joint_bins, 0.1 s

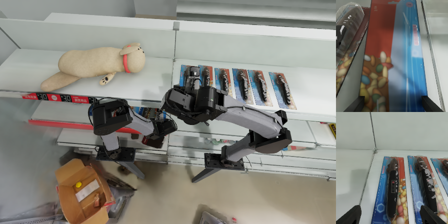R joints 81 84 101 -83 68 66, 195 -59 387, 93 0 -36, 0 -100 0, 76. L joints -69 99 35 -2 -48 -59, 230 76 20, 79 4 -61, 3 -100 -3, 62. Camera -195 4 842, 51 3 -86, 7 -100 1

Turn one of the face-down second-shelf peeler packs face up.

126 125 129 130 120 129 254 125 123 129 120 124 126 56
